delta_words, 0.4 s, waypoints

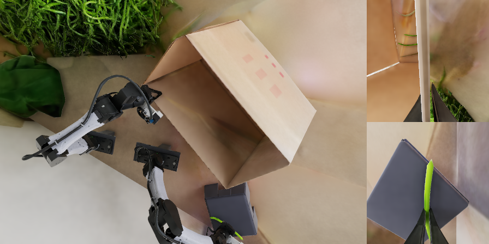R 1 1153 -618, 23 96 -12, -55 3 -83, 5. L -291 1026 3, 58 80 17, -63 57 -52, 8. Camera 1367, -18 98 -11, 98 18 0

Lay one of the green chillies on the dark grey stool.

R left 8 down 15 away 5 tipaway 1 cw 1 tipleft 1 close 1 L right 0 tipaway 0 close 8
